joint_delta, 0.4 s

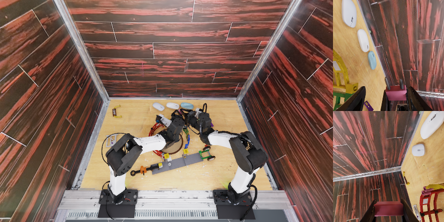R joints 26 104 51 45 -13 94, 443 -48 196, 77 62 -14, -17 -1 -99, 36. L joints -49 108 66 24 -42 -91, 420 -5 192, 96 -10 -25, 22 -23 95, 59. Camera -114 51 911, 62 0 -78, 0 -100 0

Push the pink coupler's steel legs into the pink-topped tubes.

R572594745126631094485 L657370511184635817501
